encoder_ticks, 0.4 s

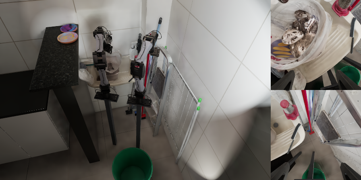R joints -13 76 100 -85 -5 -11, 273 -195 309, 48 -1 -88, -1 -100 1, 92. L joints 17 84 100 -85 13 32, 296 208 277, 38 -10 -92, -28 -96 -1, 77. Camera -987 -316 1199, 68 14 -72, 20 -98 0
1901,2915,3180,1086,1997,1921,92,2245,3008,3189,1080,2192,2409,77

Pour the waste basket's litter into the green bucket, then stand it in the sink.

1901,2915,3180,1086,1997,1921,92,2299,3139,3282,1038,2309,2830,65
